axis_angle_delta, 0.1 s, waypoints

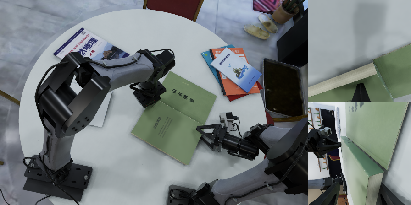R 238 -217 36, 27 87 -41, -8 -40 -91, 62. L 306 -11 40, -5 -23 -97, 72 -68 12, 0. Camera -6 21 717, 42 -5 -90, 19 -97 15

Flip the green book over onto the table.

right position: 0.1 2.2 3.0; rotation: 0.96 0.20 -0.18 6.1; gripper: 5.7
left position: -0.8 -0.3 -2.2; rotation: 0.35 0.54 -0.77 1.9
